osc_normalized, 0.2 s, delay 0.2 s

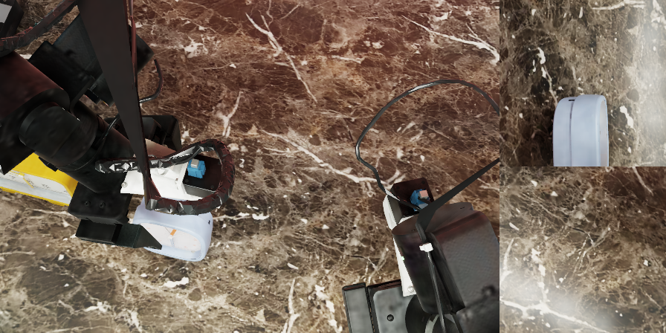R 218 -145 166, 29 14 -95, 44 -90 0, 95. L 250 114 154, -6 -46 -89, -100 0 7, 87. Camera 124 -13 754, 30 8 -95, 25 -97 0

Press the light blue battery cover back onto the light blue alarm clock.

[0.000, 0.000, 0.000, 0.000, 0.000, 0.000, -1.00, 0.000, 0.000, 0.000, 0.000, 0.000, 0.000, -0.83]
